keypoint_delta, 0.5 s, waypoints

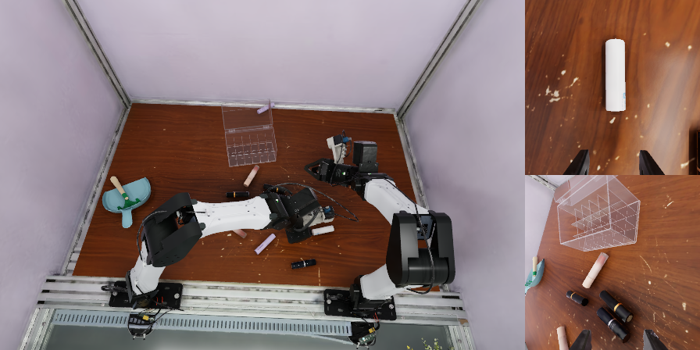R 168 773 479, -71 52 48, 67 70 24, 37. L 144 846 303, 46 88 10, 20 0 -98, 38. Camera 898, 1 86 51, 100 -2 0

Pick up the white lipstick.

R501500500499500500499500500 L516500502514493509514493500
